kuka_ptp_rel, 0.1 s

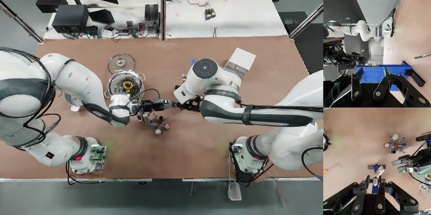R joints 49 -13 13 -138 -7 127 -100, 240 -117 266, 12 -3 -99, 20 98 -1, 30. L joints -33 18 -20 -148 -144 106 -94, 239 -26 205, 7 -100 -1, -1 1 -100, 68. Camera -51 22 935, 35 1 -94, 0 -100 -1

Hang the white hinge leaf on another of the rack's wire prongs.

R: PTP_REL {A1 -0.24, A2 0.12, A3 -0.07, A4 0.16, A5 -0.05, A6 0.00, A7 -0.26}
R: GRIP(29.8)
L: GRIP(68.2)
